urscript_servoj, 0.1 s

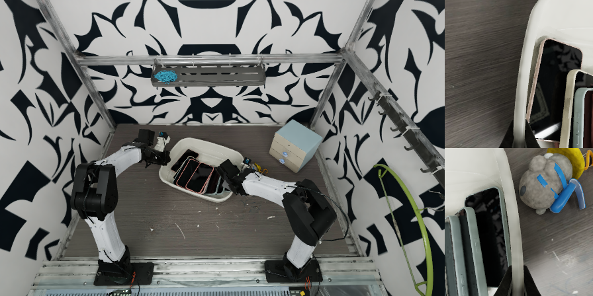R joints 40 98 61 -30 23 63, 332 -115 62, 51 -8 -86, -42 -89 -17, 9. L joints -7 113 80 -28 16 5, 465 206 63, 42 -33 -85, -31 -93 20, 8. Camera -128 -42 885, 63 -1 -78, -2 -100 0
servoj([0.6898, 1.7110, 1.0627, -0.5303, 0.4076, 1.0916]) # right
rq_move(231) # right
servoj([-0.1202, 1.9641, 1.3916, -0.4944, 0.2819, 0.0906]) # left
rq_move(232) # left

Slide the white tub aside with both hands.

servoj([0.7353, 1.6329, 1.0121, -0.5569, 0.4124, 1.0448]) # right
rq_move(255) # right
servoj([-0.1137, 1.8057, 1.2208, -0.4776, 0.2615, 0.1167]) # left
rq_move(254) # left
